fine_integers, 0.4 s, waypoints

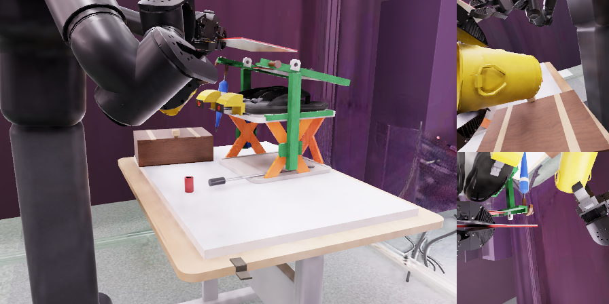R 396 53 363, 66 74 -12, 18 1 98, 5. L 354 283 213, -5 -90 -44, 34 40 -85, 92. Camera 0 -954 336, 37 90 -24, 92 -38 0
39634,5324,36350,8683,19130,17747,457,35411,28346,21288,4833,25076,-15832,9223

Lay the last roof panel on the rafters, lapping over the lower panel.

40282,5671,35193,9072,19398,17744,0,35285,27013,21917,4743,24818,-16122,5170
